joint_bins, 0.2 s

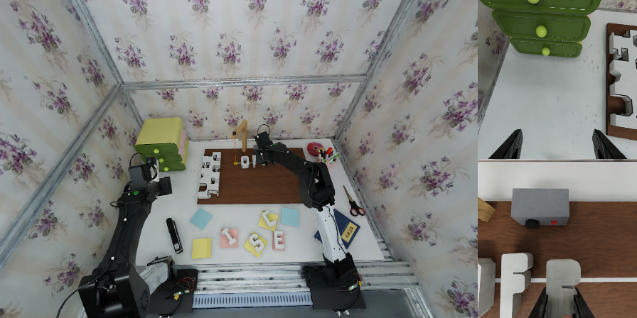R joints 24 137 114 -36 15 21, 548 -104 62, 56 -4 -83, -2 -100 3, 19. L joints 11 65 51 -32 2 2, 323 361 186, 70 10 -71, 14 -99 0, 68. Camera -124 35 866, 64 0 -77, -2 -100 -2

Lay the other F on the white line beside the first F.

129 128 128 128 130 129 44 128 128 128 128 128 128 181
